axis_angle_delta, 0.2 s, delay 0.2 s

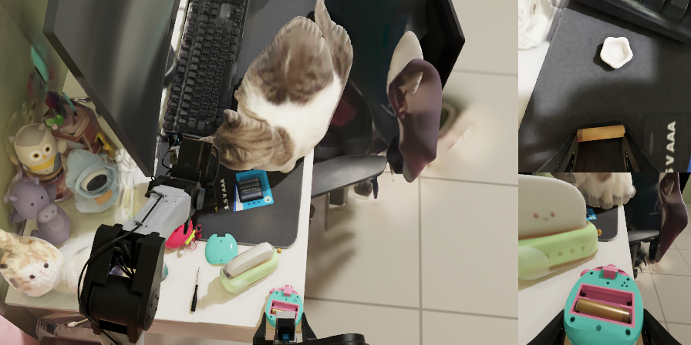R 158 -51 13, 95 -11 -30, -12 -99 0, 69. L 440 109 20, 45 3 -89, 10 -99 2, 44. Camera -115 27 1219, 43 -5 -90, -11 -99 0

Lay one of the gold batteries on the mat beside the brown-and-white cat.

right position: 0.0 0.0 0.0; rotation: -0.74 0.59 0.33 0.1; gripper: 6.3
left position: 0.9 -0.3 -0.5; rotation: 0.03 -0.88 -0.47 0.8; gripper: 4.2
